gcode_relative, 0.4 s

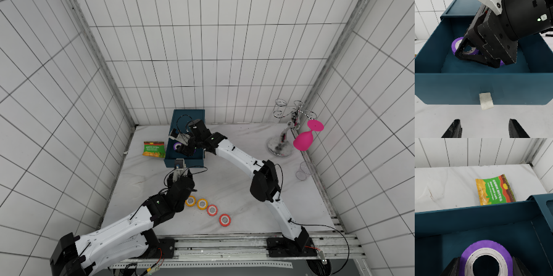R 414 200 194, 27 77 -57, 96 -24 14, 51. L 265 165 203, 93 -1 -38, -1 -100 -1, 47. Camera -107 55 875, 64 0 -76, -1 -100 -1

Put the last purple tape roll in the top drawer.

T1 G91 G1 X-0.4 Y-0.2 Z-0.4 A0.0 B0.0 C0.0 S11.2
T2 G91 G1 X0.0 Y0.0 Z0.0 A0.0 B0.0 C0.0 S45.8
